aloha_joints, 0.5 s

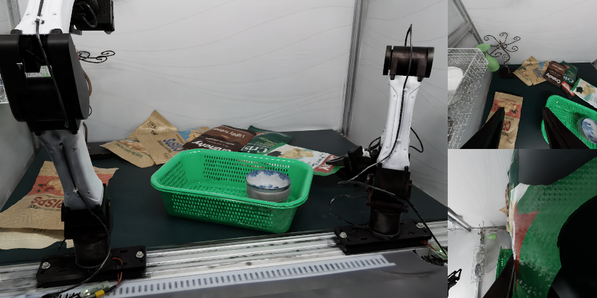R joints -33 110 20 50 -66 49, 321 -328 46, 76 59 -27, -16 -23 -96, 15. L joints -4 65 102 -68 0 0, 277 293 440, 85 -4 -52, -5 -100 0, 56. Camera -674 168 507, 92 -16 -36, -17 -98 0
[-0.071, 1.140, 1.775, -1.186, -0.007, -0.003, 0.64, -0.577, 1.913, 0.352, 0.874, -1.146, 0.855, 0.18]

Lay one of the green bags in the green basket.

[-0.071, 1.140, 1.775, -1.186, -0.007, -0.003, 0.64, -0.562, 1.358, 0.382, 0.334, -1.133, 0.883, 0.15]
